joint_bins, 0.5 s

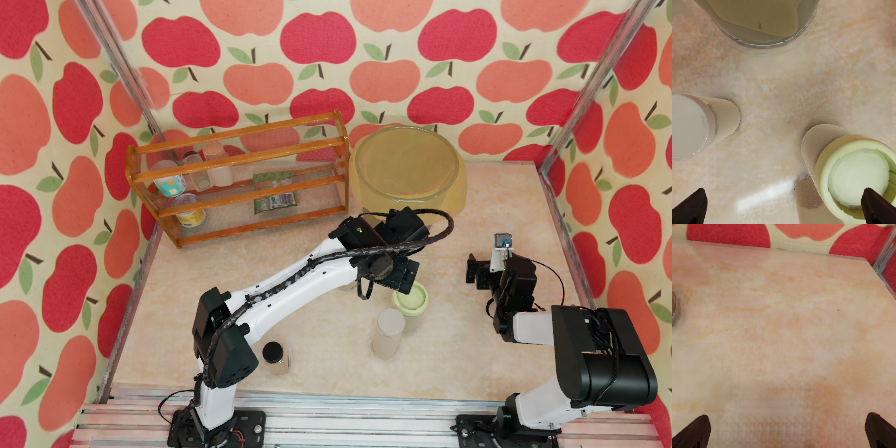R joints -3 92 22 43 3 -6, 387 -335 67, 89 -10 -44, -5 -99 13, 96. L joints -55 111 110 -69 -10 -31, 283 -44 193, 34 -18 -92, -39 -92 3, 96. Camera -97 33 919, 57 3 -82, 2 -100 -2

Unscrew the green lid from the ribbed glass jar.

128 128 128 128 128 128 255 117 159 179 101 138 127 255
